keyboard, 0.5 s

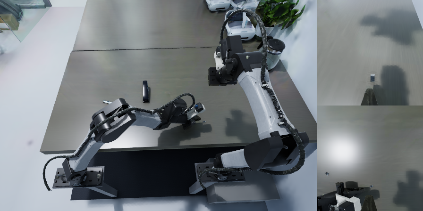R 238 571 474, -2 88 47, 100 1 2, 0. L 206 793 409, 87 45 18, 21 -1 -98, 0. Camera 833, 1 85 52, 100 -1 0

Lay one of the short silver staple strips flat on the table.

L> d14 f8 i1 e1 z28
